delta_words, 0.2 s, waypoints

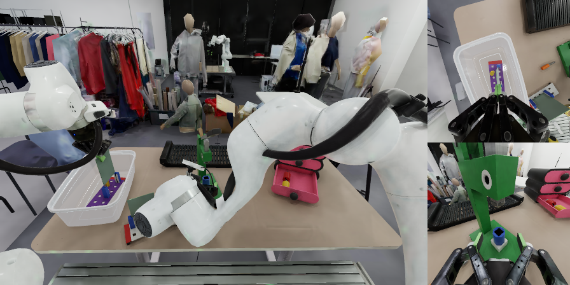R -18 526 597, 44 30 84, 89 -1 -46, 84. L -400 410 578, 2 97 25, 100 0 -7, 2. Camera 589, 1 50 86, 100 -2 0

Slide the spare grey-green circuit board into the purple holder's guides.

R right 1 away 1 tipaway 0 L right 2 down 6 tipaway 0 close 2
